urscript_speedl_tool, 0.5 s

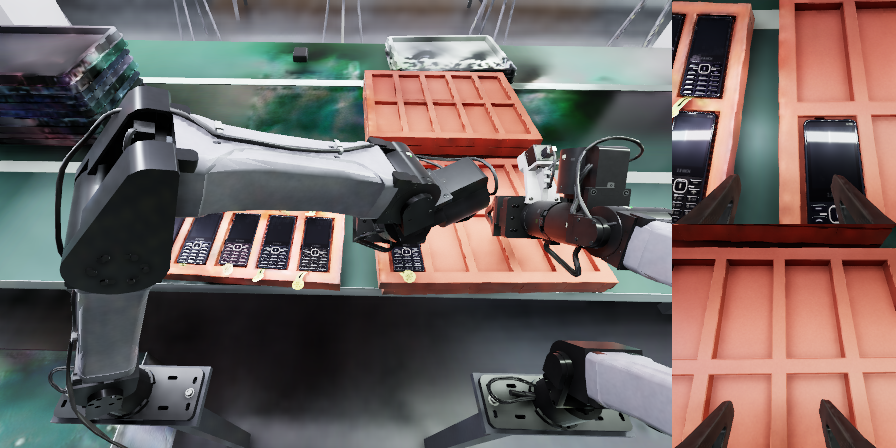R 319 452 387, -1 70 71, 100 2 0, 65. L 85 443 357, -1 79 62, 100 1 -1, 66. Camera 544, 0 78 62, 100 0 0

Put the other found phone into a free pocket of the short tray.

speedl(in_tool([-0.001, -0.002, 0.000, 0.00, 0.00, 0.00]), a=5) # right
rq_move(74) # right
speedl(in_tool([-0.013, 0.043, 0.010, 0.00, 0.00, -0.01]), a=5) # left
rq_move(70) # left
